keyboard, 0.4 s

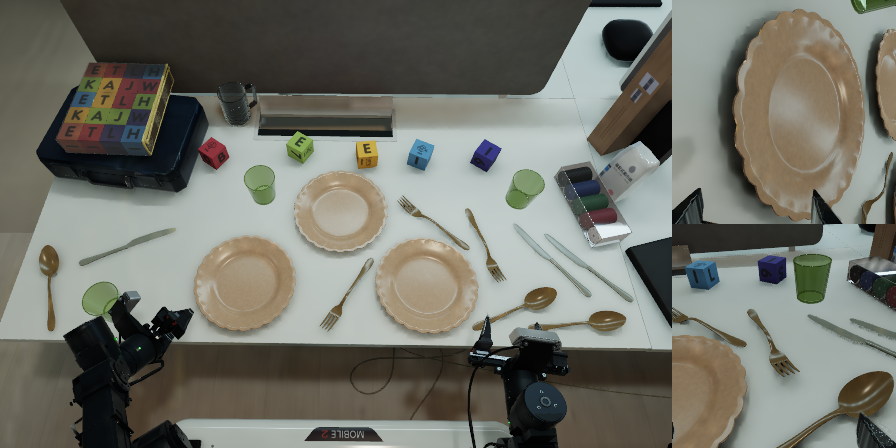R 325 840 232, 12 22 97, 99 5 -14, 88. L -312 874 253, 36 64 68, 64 -70 32, 51. Camera 958, -1 88 47, 100 1 0

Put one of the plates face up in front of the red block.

L> a4 f2 k10 q3 l10 x1
